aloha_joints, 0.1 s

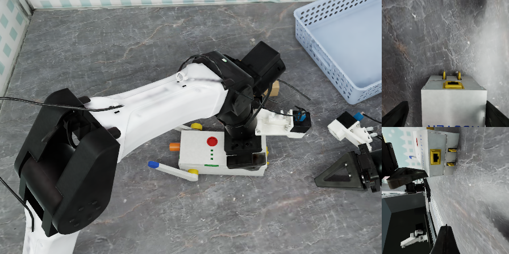R joints -4 116 54 -60 -65 -36, 237 -169 57, -16 92 -36, 9 -35 -93, 0. L joints -45 124 98 -52 10 46, 309 -40 58, 2 -26 -97, -100 0 -2, 91. Camera -1 5 713, 47 11 -88, 6 -99 -9
[-0.788, 2.170, 1.704, -0.904, 0.168, 0.795, 0.99, -0.063, 2.018, 0.938, -1.049, -1.139, -0.636, 0.00]

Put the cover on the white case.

[-0.789, 2.161, 1.724, -0.973, 0.159, 0.784, 0.99, -0.063, 2.018, 0.938, -1.049, -1.139, -0.636, 0.00]
